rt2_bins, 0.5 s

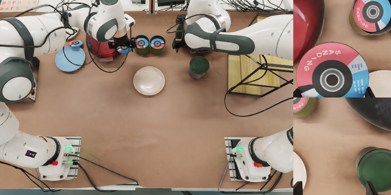R 509 -173 219, 1 0 -100, 11 -99 0, 89. L 537 161 177, 2 -4 -100, 1 -100 4, 88. Camera -37 23 1038, 32 1 -95, 0 -100 -2

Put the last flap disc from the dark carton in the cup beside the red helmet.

0 128 128 128 128 128 128 0 143 92 105 128 127 127 52
